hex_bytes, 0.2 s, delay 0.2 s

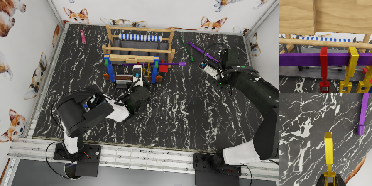R 396 707 379, 33 86 38, 57 -50 65, 13. L 0 673 403, 1 10 100, 100 -5 -1, 13. Camera 801, 1 92 40, 100 -1 0

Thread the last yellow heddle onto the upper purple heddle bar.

80A8107FB7FA804808FFF800800800800800800FFF
